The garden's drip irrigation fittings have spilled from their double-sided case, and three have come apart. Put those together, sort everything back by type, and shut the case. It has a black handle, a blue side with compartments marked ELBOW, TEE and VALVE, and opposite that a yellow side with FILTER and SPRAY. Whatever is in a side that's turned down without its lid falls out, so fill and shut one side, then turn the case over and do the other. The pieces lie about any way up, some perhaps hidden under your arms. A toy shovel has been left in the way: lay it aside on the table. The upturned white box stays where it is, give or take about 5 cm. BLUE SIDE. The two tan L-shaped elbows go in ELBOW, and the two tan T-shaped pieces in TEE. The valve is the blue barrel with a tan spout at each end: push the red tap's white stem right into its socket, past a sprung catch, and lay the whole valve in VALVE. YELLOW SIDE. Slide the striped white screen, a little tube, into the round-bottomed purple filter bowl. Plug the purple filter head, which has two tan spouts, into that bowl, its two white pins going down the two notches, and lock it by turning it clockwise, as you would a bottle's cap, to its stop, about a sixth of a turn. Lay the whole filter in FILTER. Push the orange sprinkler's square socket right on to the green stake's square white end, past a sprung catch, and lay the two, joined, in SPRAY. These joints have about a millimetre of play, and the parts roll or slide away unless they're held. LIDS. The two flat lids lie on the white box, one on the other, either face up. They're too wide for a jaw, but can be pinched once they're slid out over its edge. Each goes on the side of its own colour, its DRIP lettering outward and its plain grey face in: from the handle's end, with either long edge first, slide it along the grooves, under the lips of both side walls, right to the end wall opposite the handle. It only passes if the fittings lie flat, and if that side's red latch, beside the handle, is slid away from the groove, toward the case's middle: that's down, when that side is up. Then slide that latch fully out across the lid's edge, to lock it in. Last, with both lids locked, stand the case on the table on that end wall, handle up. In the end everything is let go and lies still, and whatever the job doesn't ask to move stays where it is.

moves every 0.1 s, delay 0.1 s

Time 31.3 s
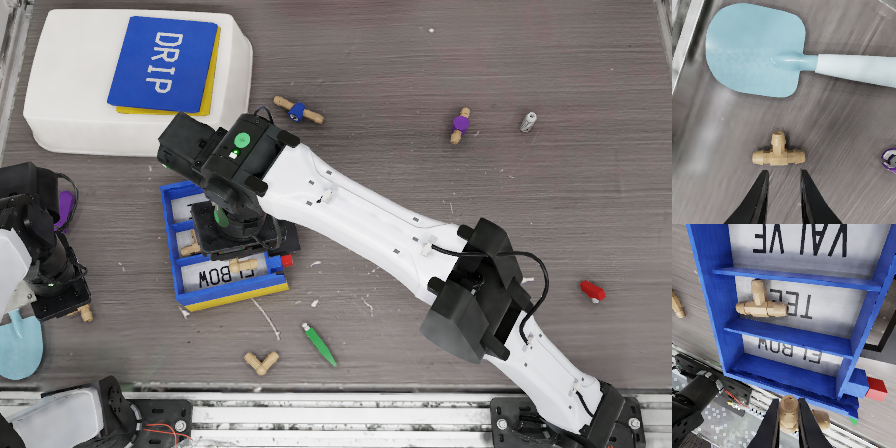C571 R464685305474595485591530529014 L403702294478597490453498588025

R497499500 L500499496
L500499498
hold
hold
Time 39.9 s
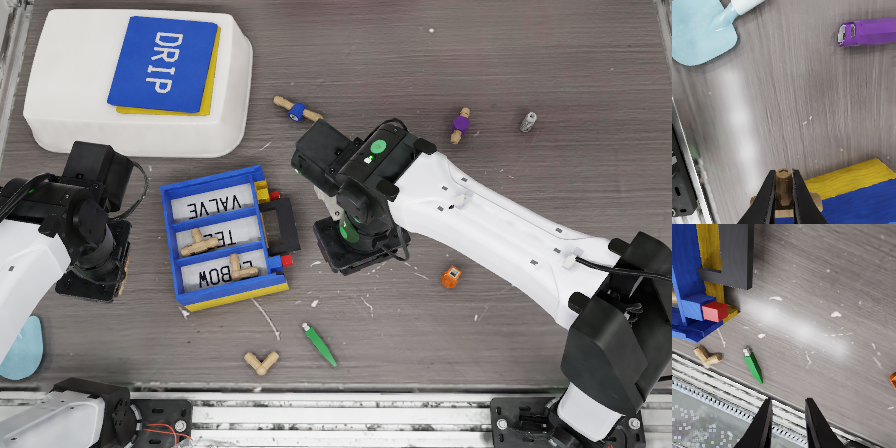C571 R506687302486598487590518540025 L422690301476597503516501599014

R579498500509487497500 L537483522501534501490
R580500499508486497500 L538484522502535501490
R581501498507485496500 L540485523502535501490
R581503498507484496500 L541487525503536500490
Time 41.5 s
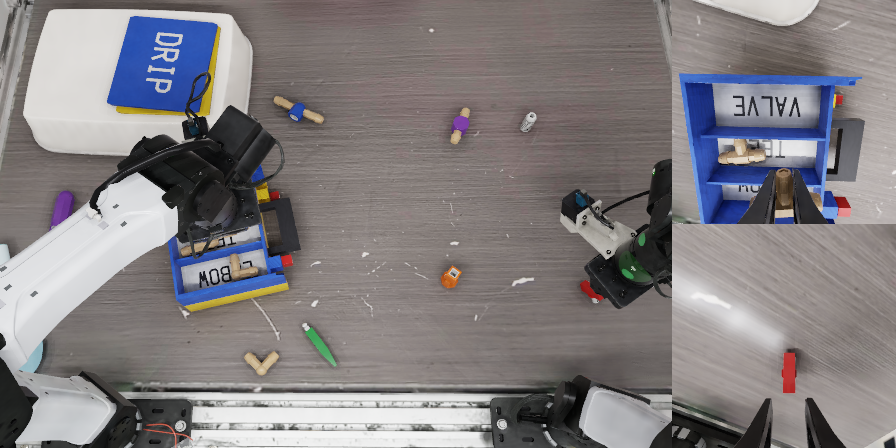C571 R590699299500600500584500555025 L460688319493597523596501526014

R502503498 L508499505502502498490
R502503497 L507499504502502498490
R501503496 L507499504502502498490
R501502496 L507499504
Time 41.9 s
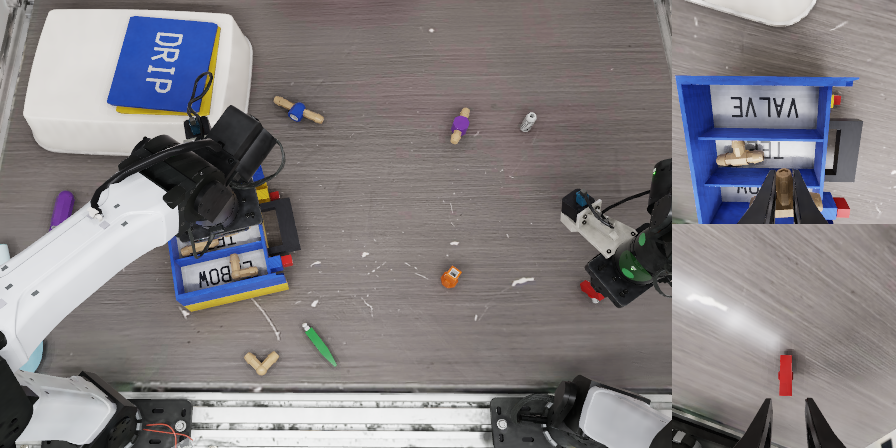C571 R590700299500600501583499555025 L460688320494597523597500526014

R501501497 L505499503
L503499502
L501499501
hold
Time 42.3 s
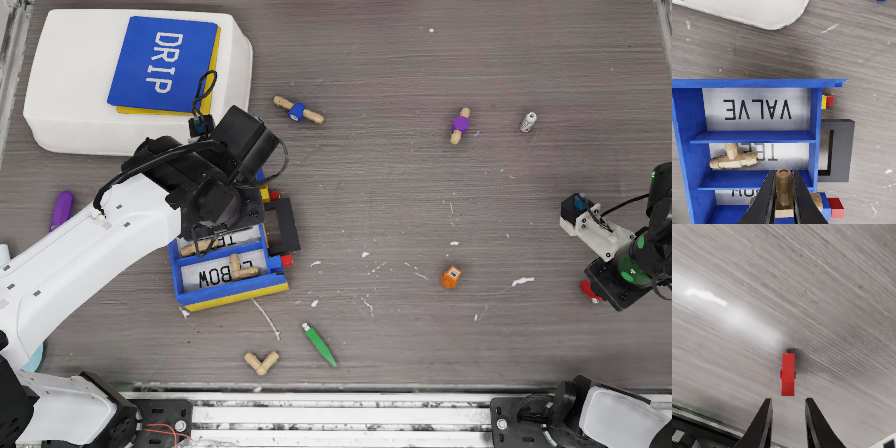C571 R590701298500600500583500556025 L462688320495597525597499524014

hold
hold
hold
hold
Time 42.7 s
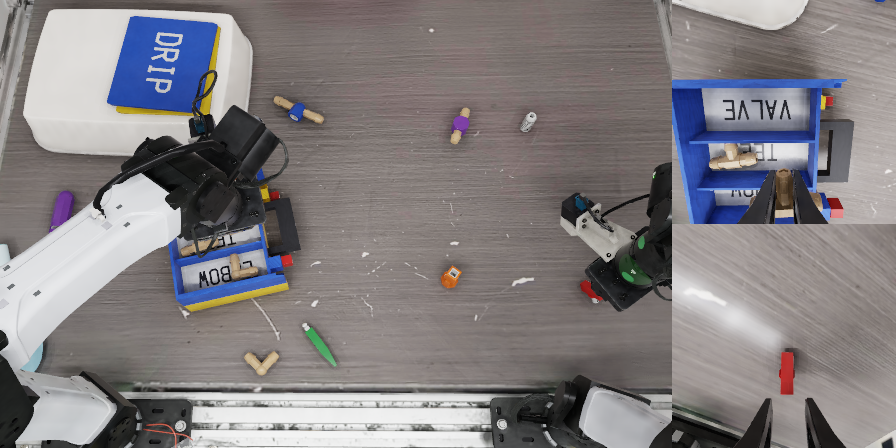C571 R590700298501600501583499556025 L462688320495597525597499524014

hold
L504505505502502498490
L508511510505504495490
L507521508504505495490
L503528505503504496490
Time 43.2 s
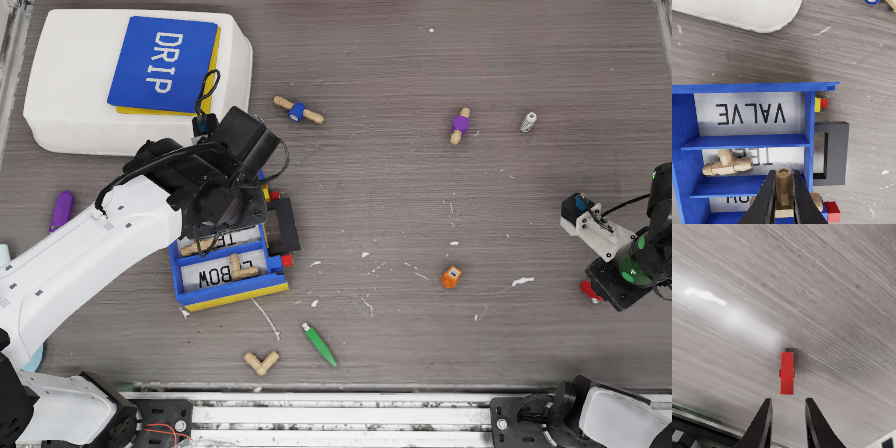C571 R590700298501600501583499556025 L463690321498596527597496522014

L500526502501502498490
L498523501500500500490
L496520500
L495523497498499501490
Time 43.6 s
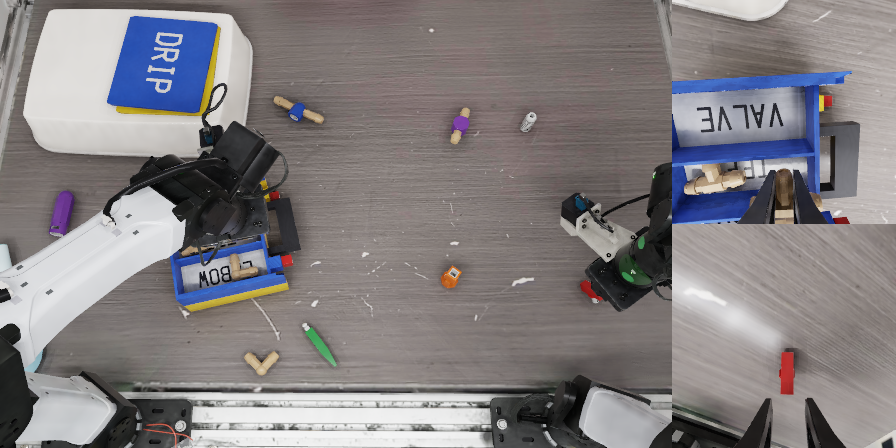C571 R590700298501600501583499556025 L463695321500596527598495519014

L495523498497499502490
L495522498497499502490
L495522498496498503490
L495522497496498502490
L495522498496498502490
L495522497496498503490
L495522497496498503490
L495522497496498503490
L491516493494499504490
L488510488492499506490
L489498489492498505490
L490486491494498504490
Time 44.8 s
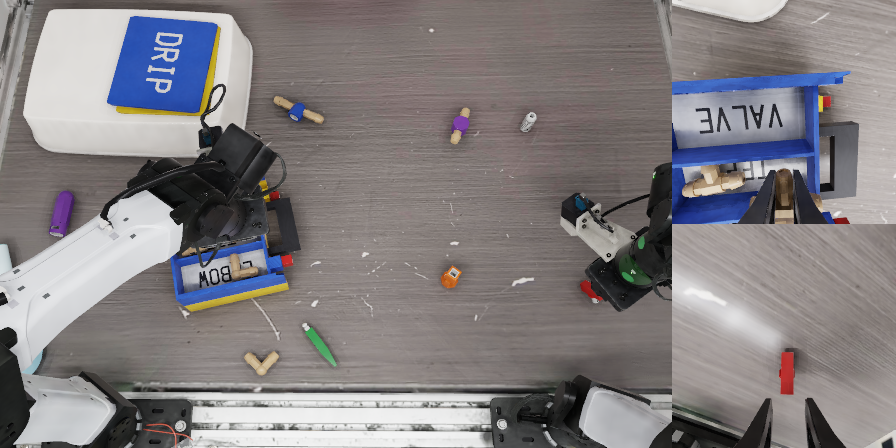C571 R590700298501600501583499556025 L463695321500596527598494518014

L493482495497498503490
L499480503501498500490
L499486503
L498490502
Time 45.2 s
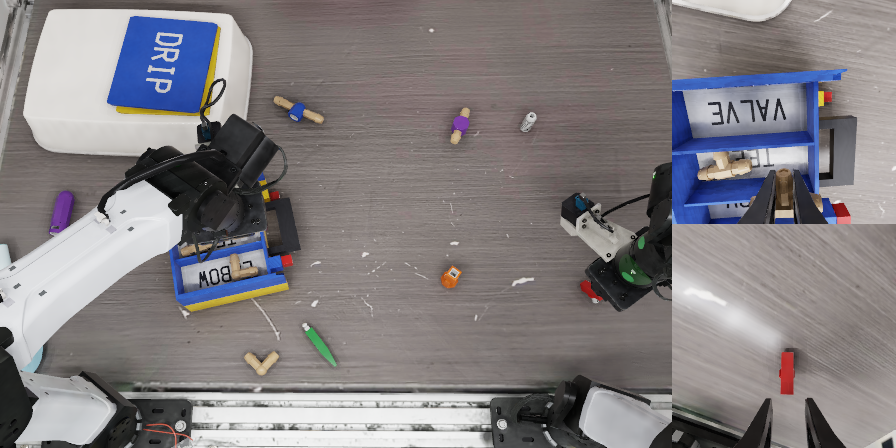C571 R590700298501600501583499556025 L463691320499597525598497519014

L496494500
L497494500
L497494501
L497494501
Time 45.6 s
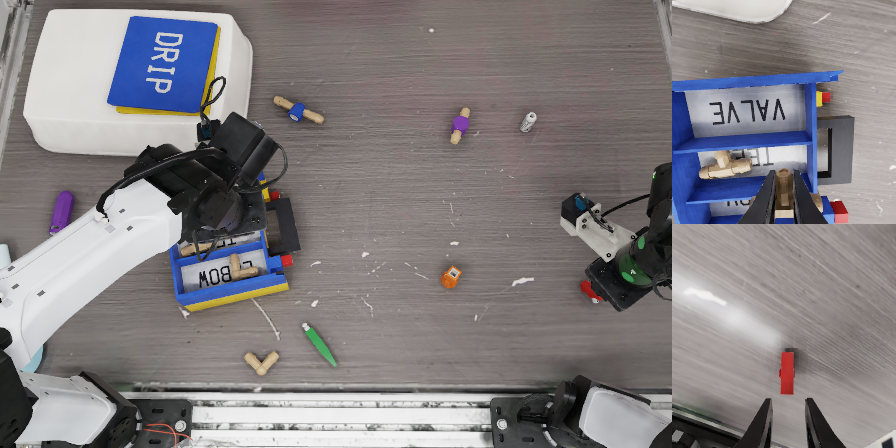C571 R590700298501600501583499556025 L463691320498597524598497519014

L498494501
L498494502
L498496502
L498498501
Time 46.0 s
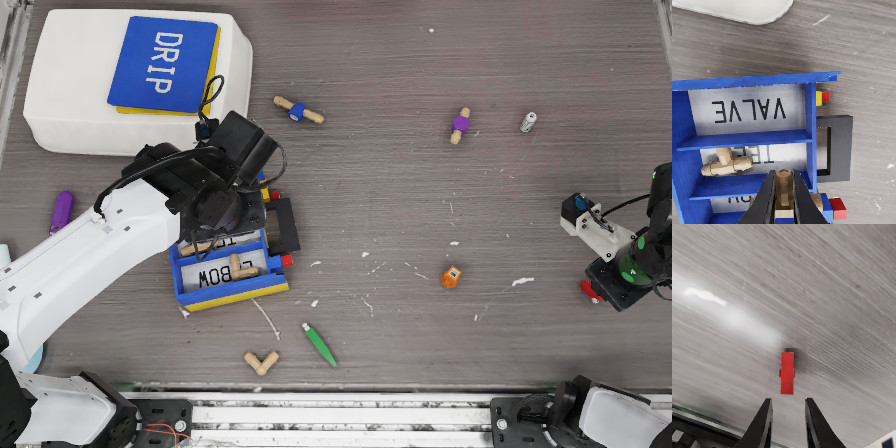C571 R590700298501600501583499556025 L463690320499597525598497519014

L498500501
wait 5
L501503503502500500490
L502506506504500500490
L502511506505500500490
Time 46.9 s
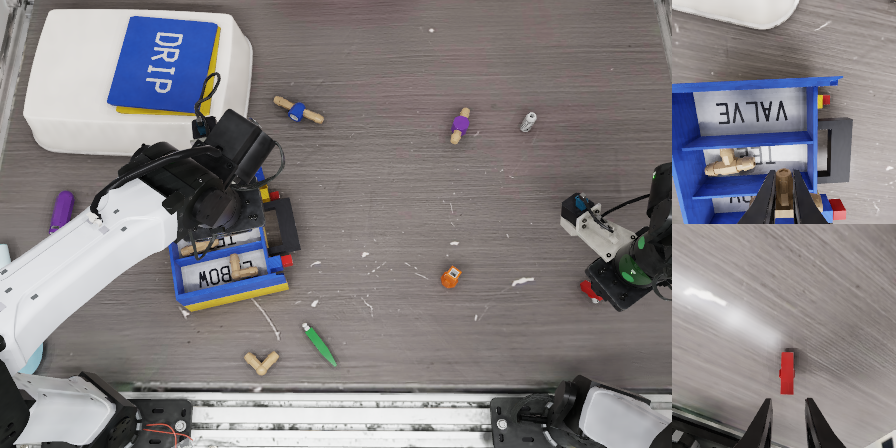C571 R590700298501600501583499556025 L462689320498597526598497520014

L502517504505500501490
L502519502503501501490
L502519501
L504518500
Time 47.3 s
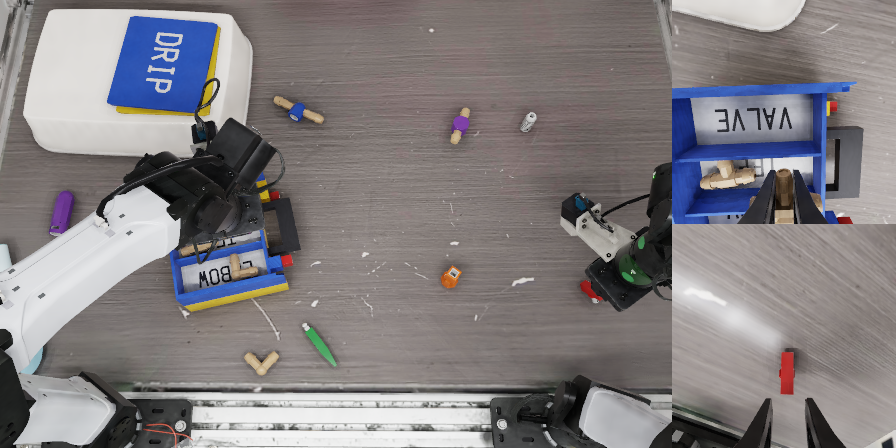C571 R590700298501600501583499556025 L461693321496596529598497521014

L504519499
L503518498
L503518498499501501490
L502516497
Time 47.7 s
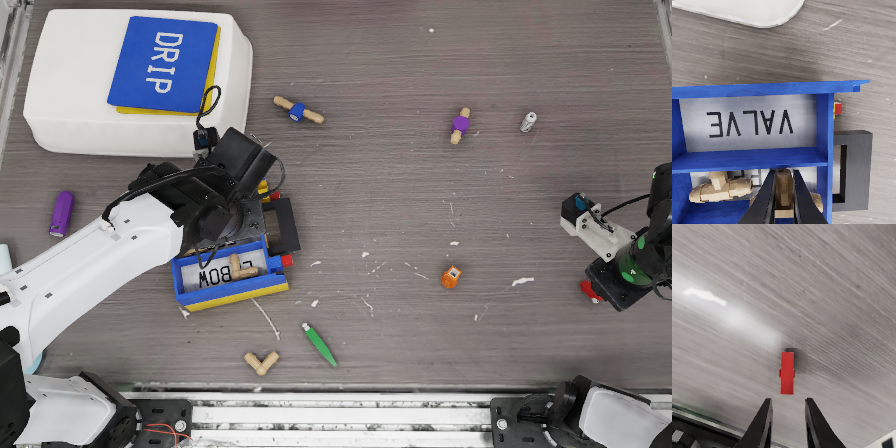C571 R590700298501600501583499556025 L461696321497595530598496521014

L502515496498501502490
L501514495497501502490
L501512496497501502490
L501511496498501501490
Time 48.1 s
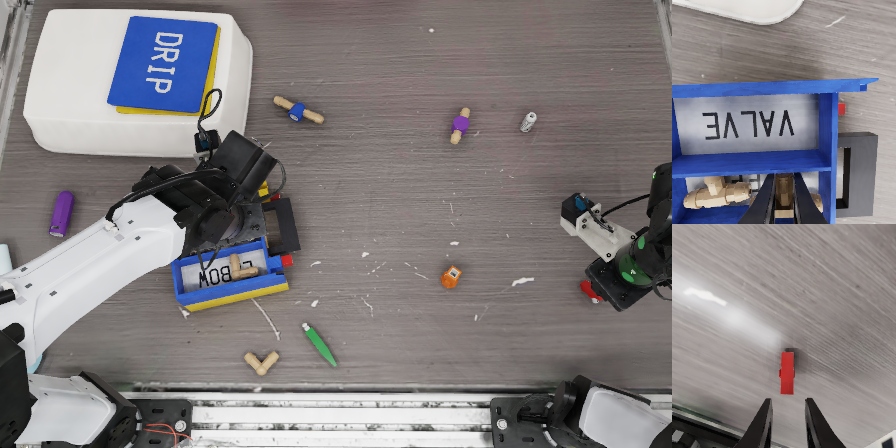C571 R590700298501600501583499556025 L461698321497595530598497521014

L501510496
L501510496
L502509497
L502506498
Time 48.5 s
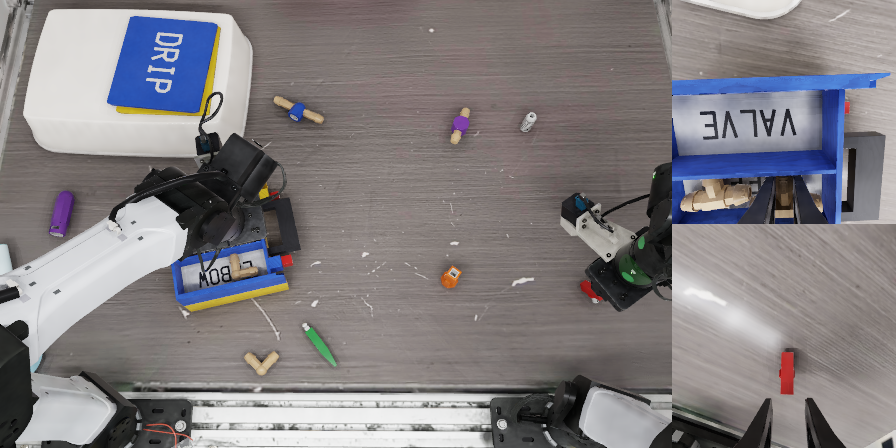C571 R590700298501600501583499556025 L461699321496596529598498521014

L501503499
hold
hold
hold
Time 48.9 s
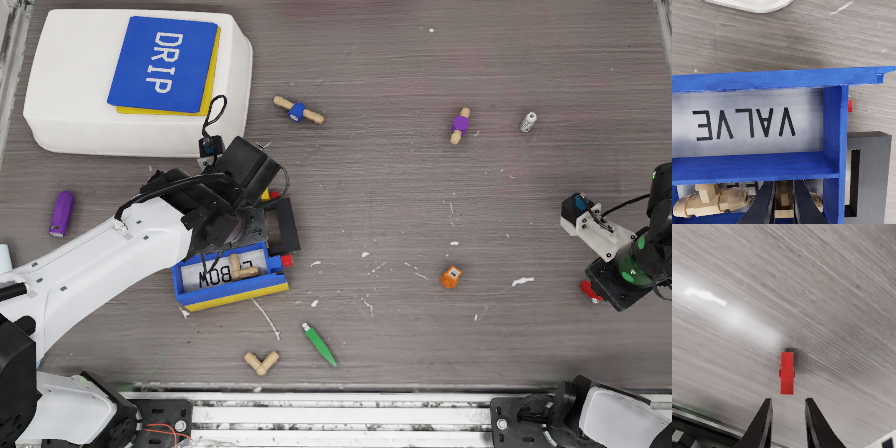C571 R590700298501600501583499556025 L461701320496596529598498520014

L500500500499501500514
L500500500499501500512
L500500500499500500510
hold
hold
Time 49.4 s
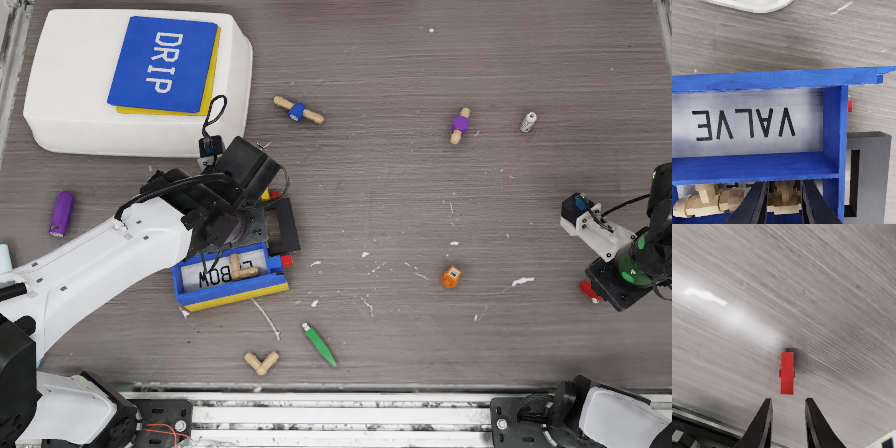C571 R590700298501600501583499556025 L461701320496596529598498520026

hold
L500499499499501501500
L498499497
L495491493497500503500
L492483489495500504500
L495466491495497502500
L499452495497495499500
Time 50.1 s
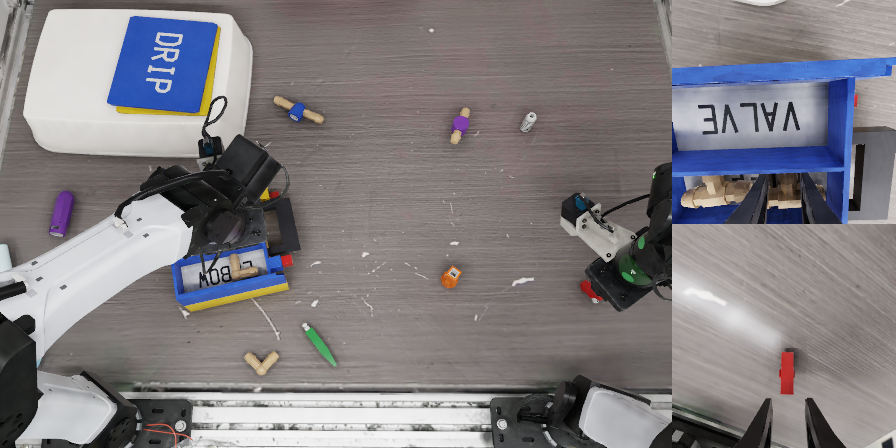C571 R590700298501600501583499556025 L461699319494597525598501520025

L514454520498486494500
L525462541498478490500
L532482555496472489500
L529500557492468490500
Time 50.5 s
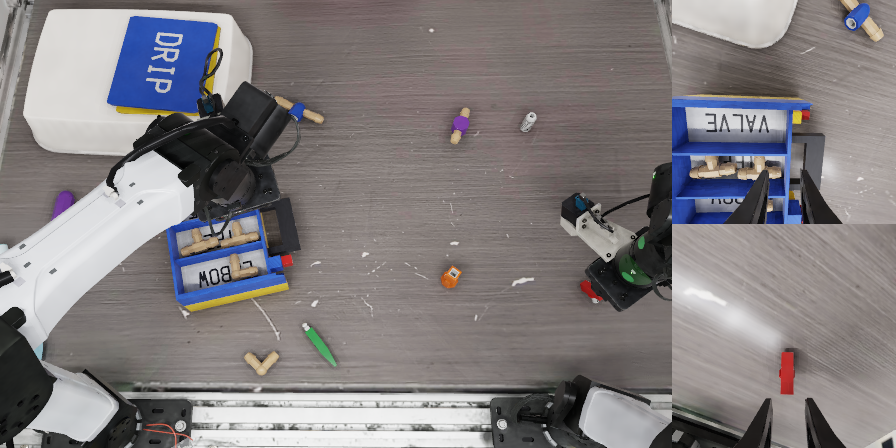C571 R590700298501600501583499556025 L468685330499596527595492532025

L526508553489465490500
L525508552489462489500
L526510553490459487500
L526513554491457486500
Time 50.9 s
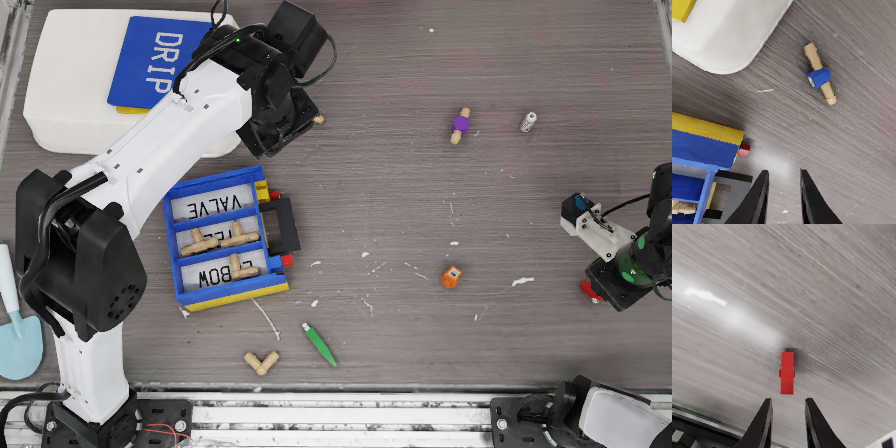C571 R590700298501600501583499556025 L480687352503598521578485561025

L521524547493461486500
L515533539495465486500
L502536514493478493500
L497530504495489498500
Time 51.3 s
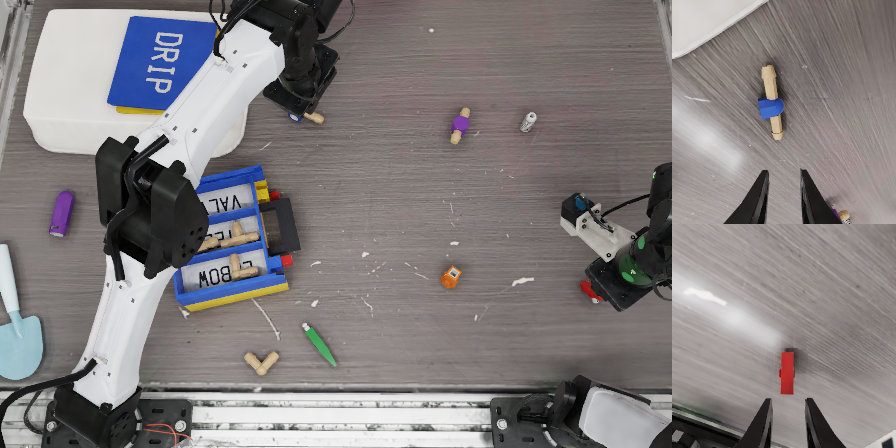C571 R590700298501600501583499556025 L488695369509598520549478584025

L497516501498496499500
L498508500
L499501501
L498498501
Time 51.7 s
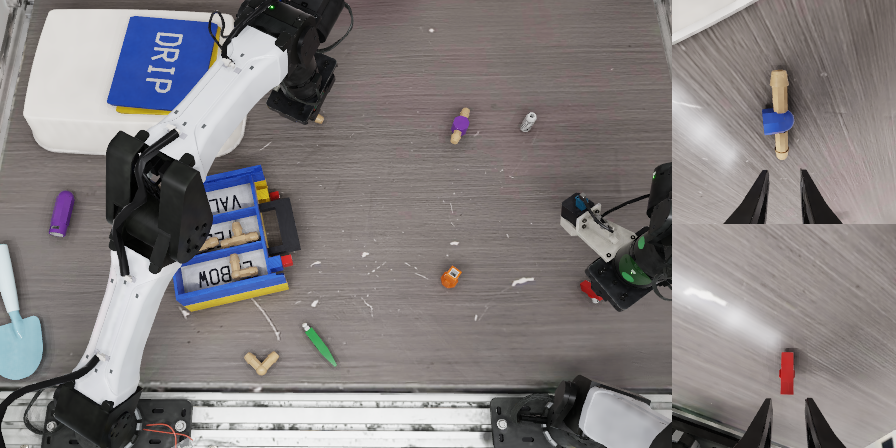C571 R590700298501600501583499556025 L488701370509598517545481587025

L497499500
L497499499
L497498499
L498497500
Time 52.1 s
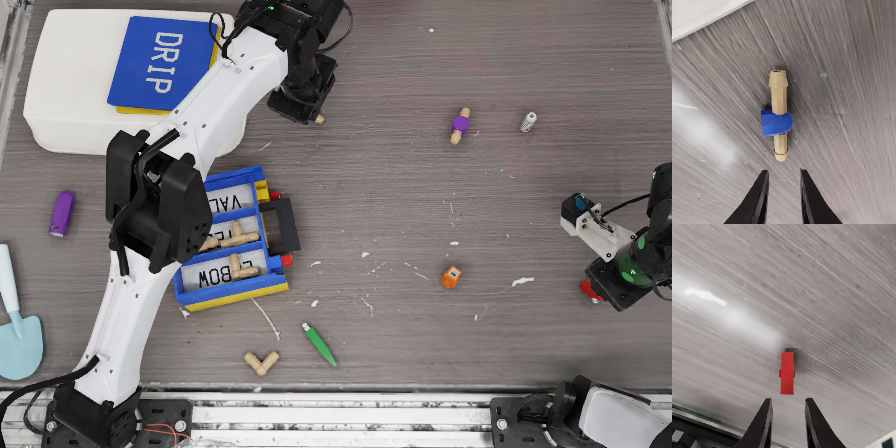C571 R590700298501600501583499556025 L488702370509598517544481588025

L499496500
L499496500
L500496500
L500496500
L500496500
L500496500
L500496500
L500496500
L500496500
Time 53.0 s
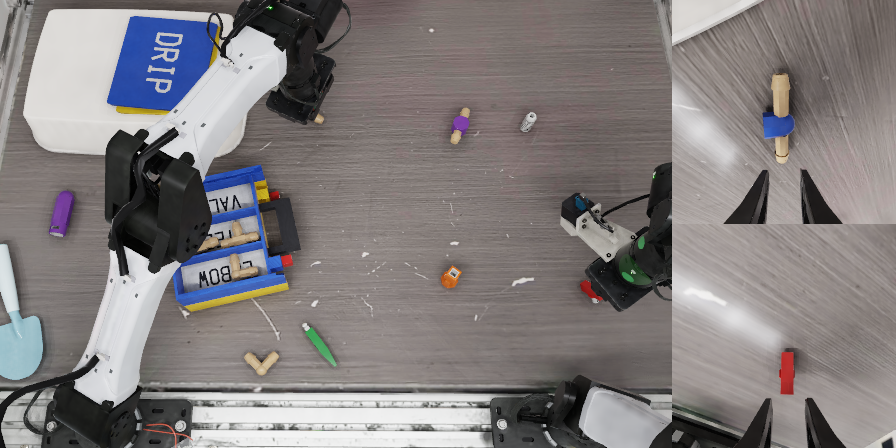C571 R590700298501600501583499556025 L487702370509598517544481588025

L500497500
hold
hold
hold
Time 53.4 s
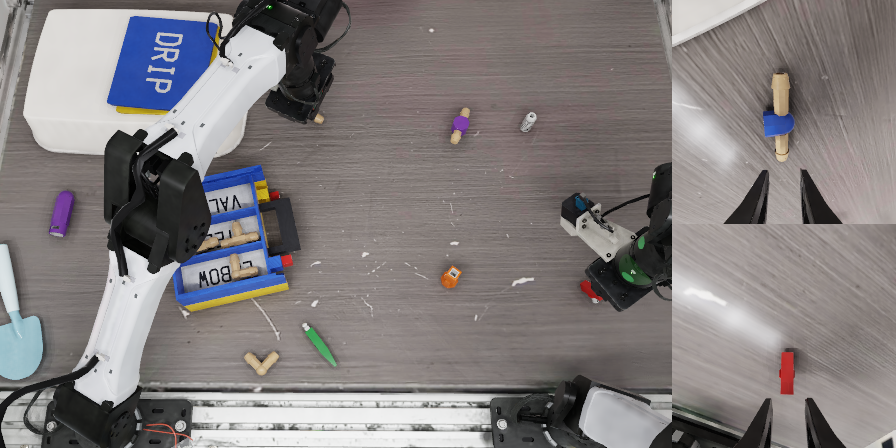C571 R590700298501600501583499556025 L487702370509598517544481588025

hold
hold
hold
hold
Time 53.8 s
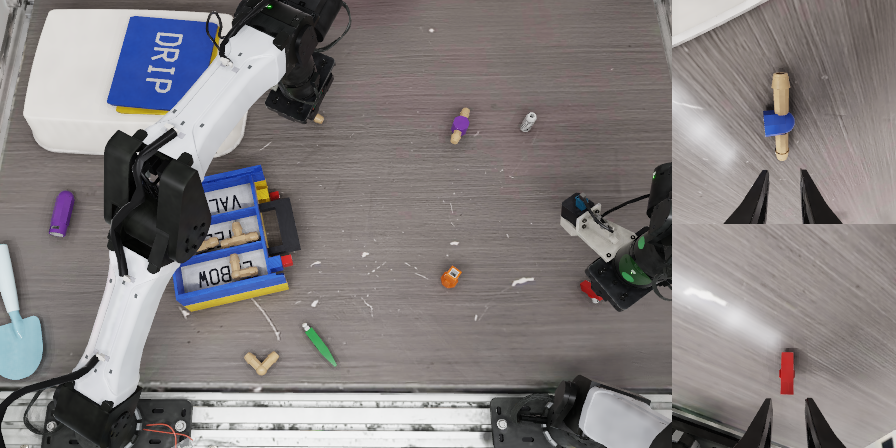C571 R590700298501600501583499556025 L487701370509598517544481588025

hold
hold
hold
R501505505502502499511 L502505503501500500500
R501510509504504499511 L504510507503500499500
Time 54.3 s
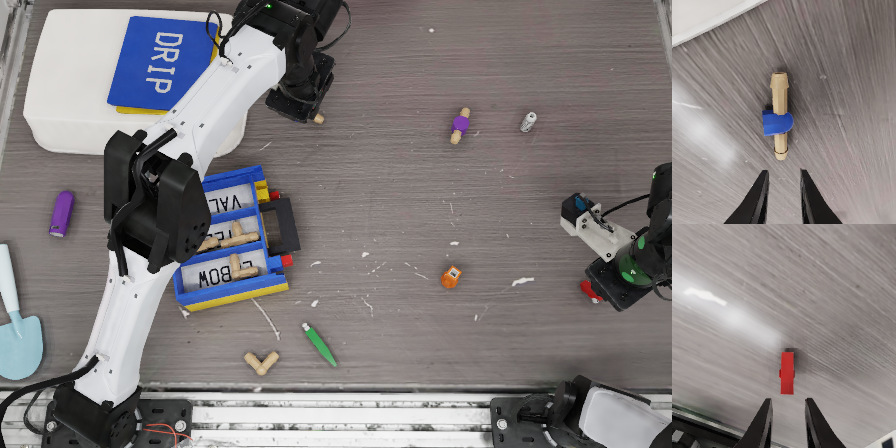C571 R590700298501600501583499556027 L487701370510598517543480588025

R501517509504504499506 L504518507
R500521508503504499500 L504527506
R500521506501503499500 L502528503500500501500
R500519504500501500500 L502525503
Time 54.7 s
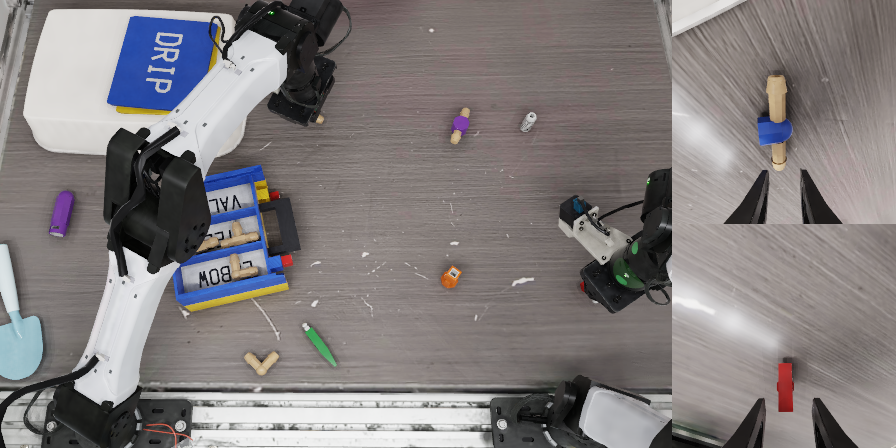C571 R590705298501600502585498553035 L488705371510598518543479588025

R499514502499500500500 L502522502499500501500
R499511500 L500524498497500502500
R499508500 L499522498497500502500
R499506501 L499522498497500502500
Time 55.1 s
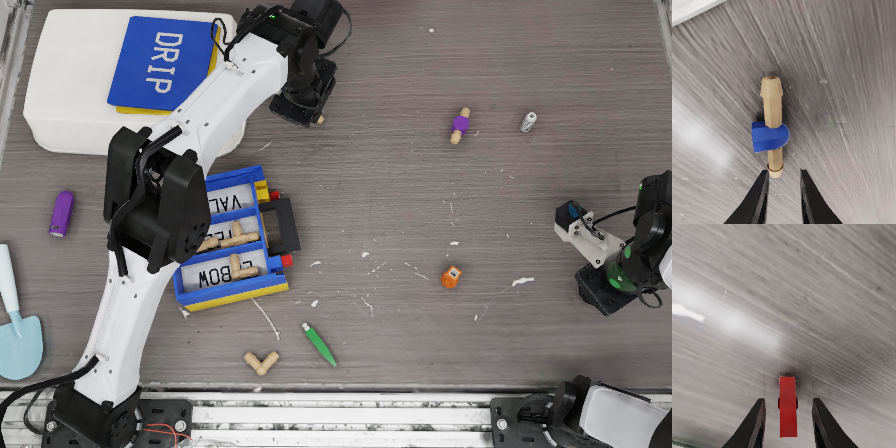C571 R590709298501600501585499552035 L488706371511597520543478587025

R500504502 L499522498497500502500
R500503503 L500522498497500502500
R500503502 L499522498497500502500
R500503502 L499522497497500502500
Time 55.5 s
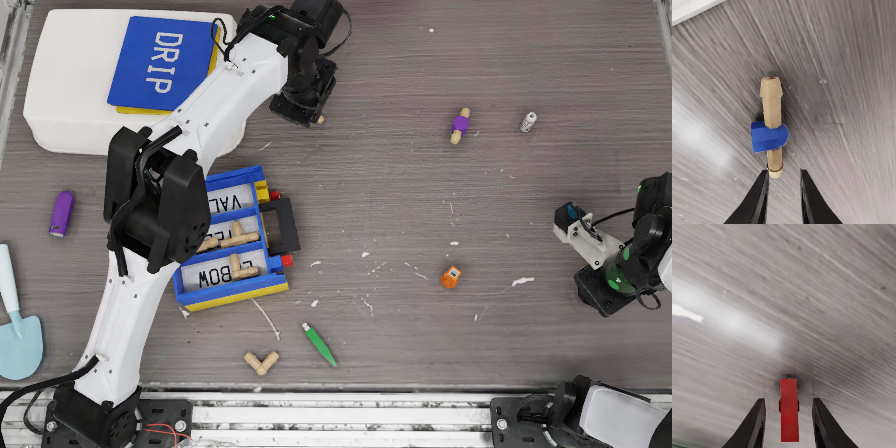C571 R590709298501600502585498552035 L488706372511597520543477587025

R500503501 L499519497497500502500
R499502501 L499512497
L500504499
hold
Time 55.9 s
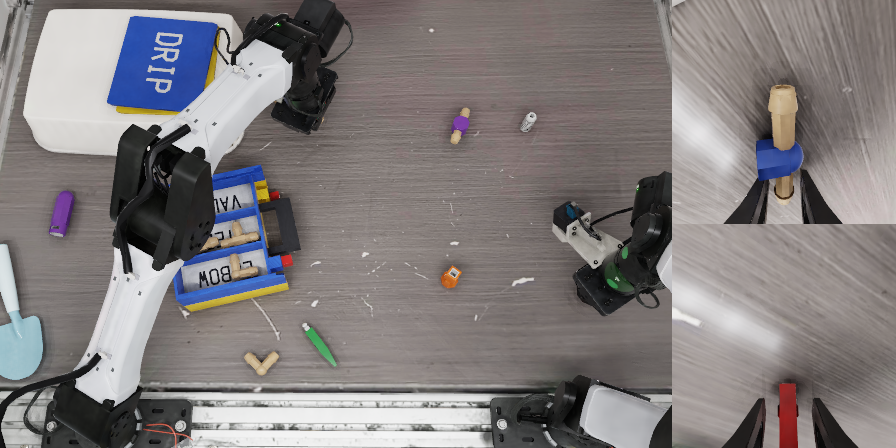C571 R590710298501600502585498553035 L488712371509598517544481588025

L500498500
L500498500
L500498500
L500498500
L500498500
L500498500
L499498500
L499498500
L500498500
L500498500
L500498500
L500498500
L500498500
L500498500
hold
R500500499499500500466 L500498500500500500475
R500500499499500500466 L500498500500500500475
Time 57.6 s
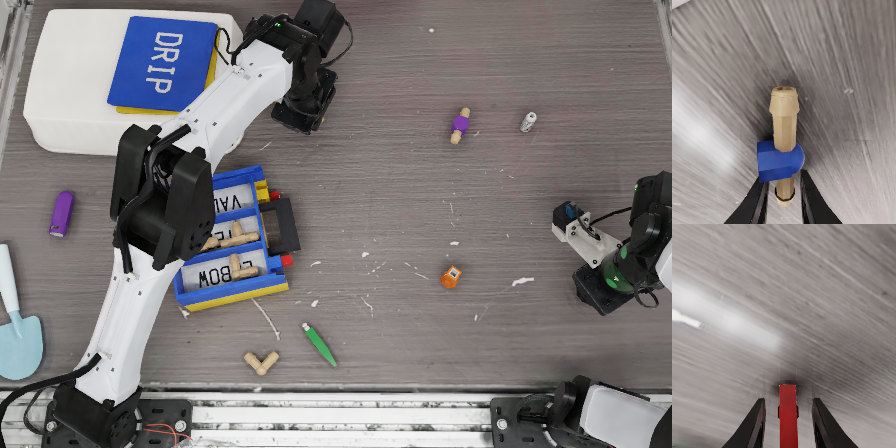C571 R590710298501600502585498552025 L488712371509598517543481588020

R500500499499500500486 L500498501501500500487
R500499500499500500488 L501498501501500500487
R500499500499500500488 L501498501501500500487
R500499500499500500488 L501498501
L500498502
L500498501
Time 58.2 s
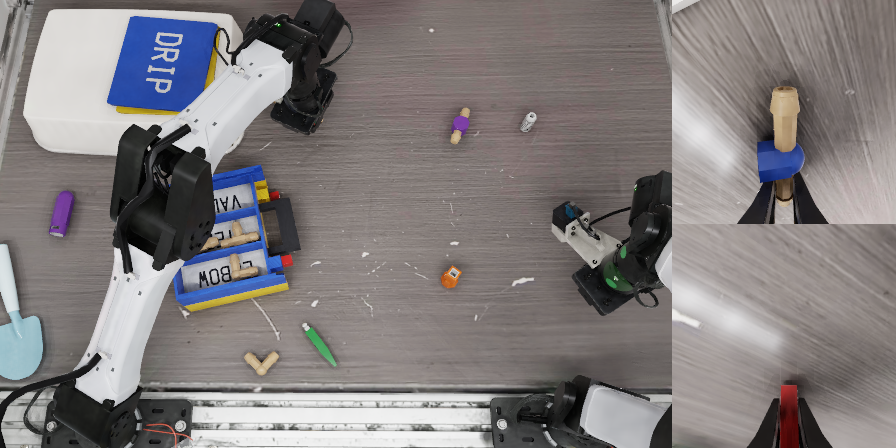C571 R590710298501600501585498552014 L487712371508598517543481588014

L501498501
L501498501
L501498501
L500498501
L501498501
L501498501
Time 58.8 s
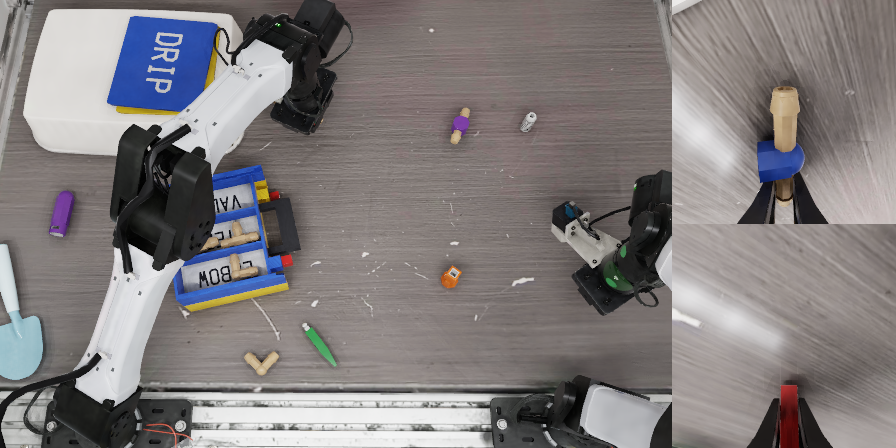C571 R590710298501600500585499552014 L487712371508598517543481588014

L501498501
hold
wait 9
R496487492498498497490 L499492493497500499490
R491473483495495494490 L499484487494500498490
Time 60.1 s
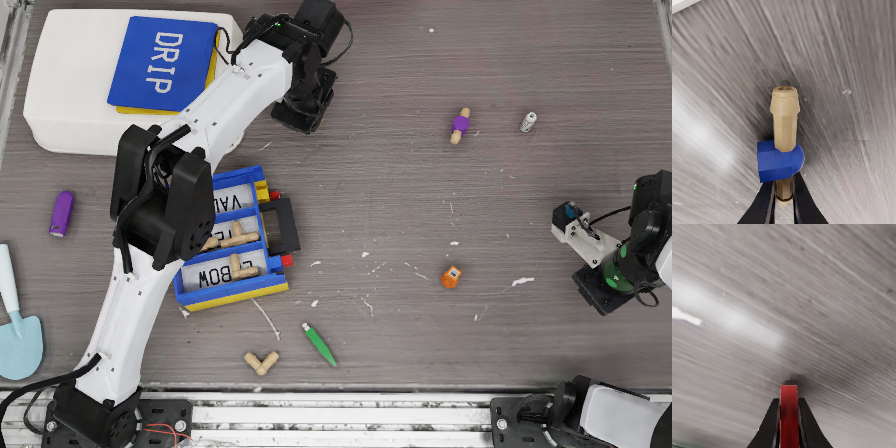C571 R590710298501600499585499553014 L487712371509598517543481588014

R475462487500485487490 L502472480491500494490
R461458492505478481490 L505462474489500490490
R446464496509471480490 L507459467488500486490
R442469498511471480490 L507460464487500484490
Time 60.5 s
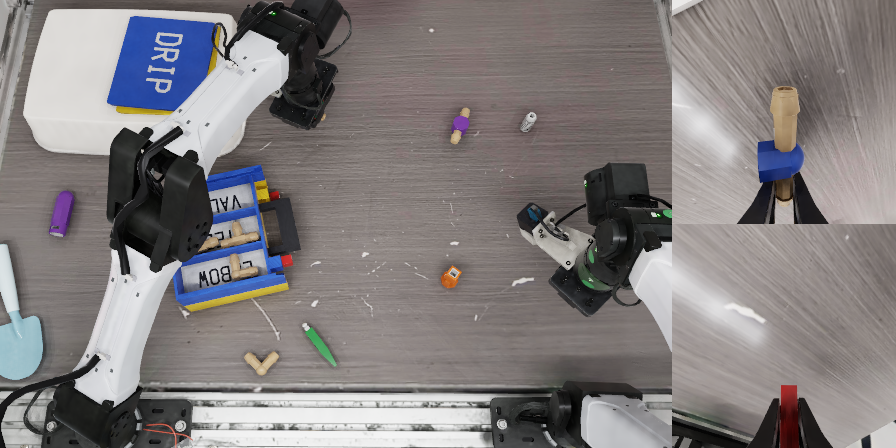C571 R578699298513599506569487571014 L489704368514598513543482589014

R440474500513470482490 L506467459485500484490
R438475503515469483490 L505475456483500484490
R436478505516469484490 L505483451482500484490
R434479506517468485490 L505484450481500484490
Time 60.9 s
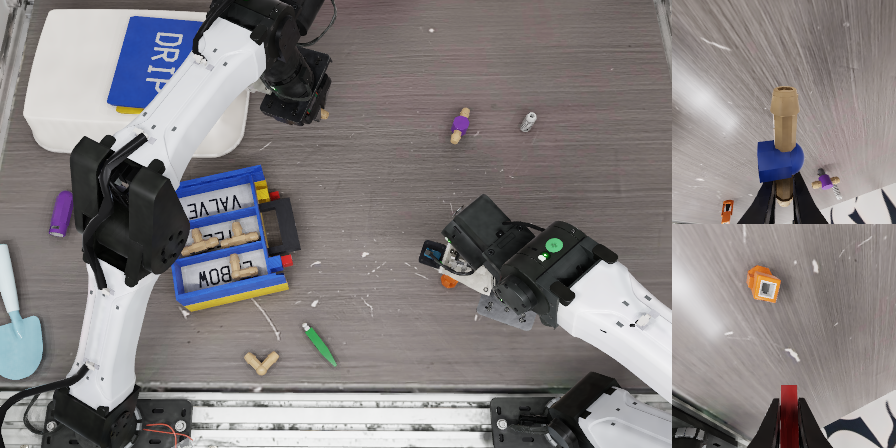C571 R553690297521594526528469591014 L491690359529596505540483590014

R432479507518468486490 L505482451482500484490
R430478508519467487490 L507479454483500483490
R427477509520466488490 L506480452482500483490
R424477510521465489490 L505480450482500482490
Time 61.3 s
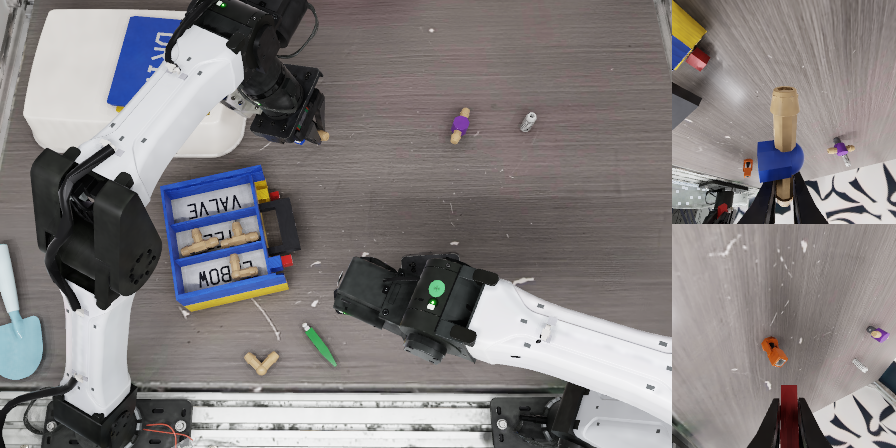C571 R528685297518586547487454588014 L491683346542591494538489592014

R418476511523464491490 L505481450481500482490
R414475512524463493490 L506480450481500482490
R411474513526462496490 L506480452482500482490
R409472514526462498490 L505481451481500482490
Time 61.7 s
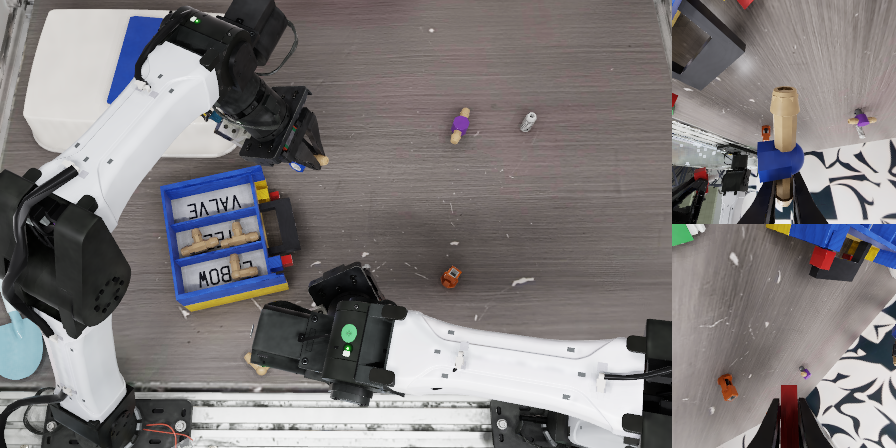C571 R501679297502575566452442566014 L492676333555582482537495593014

R424475520524467500490 L502484455483499484490
R437477526522472501490 L501487461485499486490
R469487528515484501490 L499493470488499491490
R495499528508495499490 L498498478491499494490
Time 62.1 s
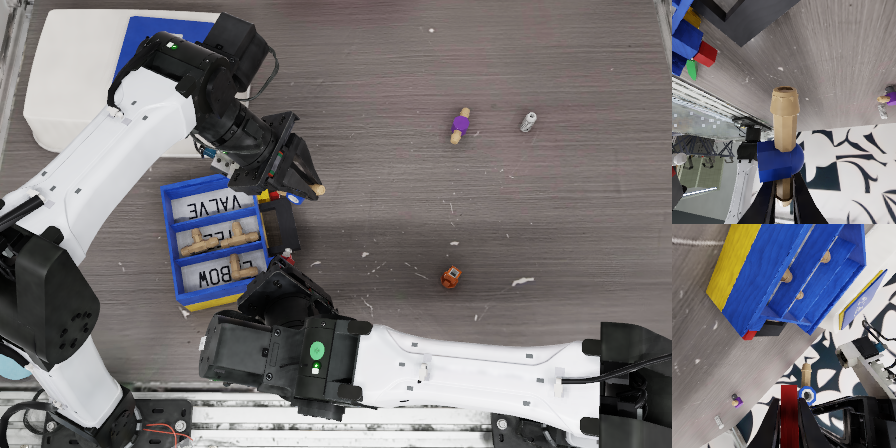C571 R480674300478562575434434535014 L491671320564572474537501593014

R507505523504501498490 L499501486492499496490
R506503514503501499490 L500503490493499497490
R501500507 L501503493493500497490
R501501505 L501503493494500497490
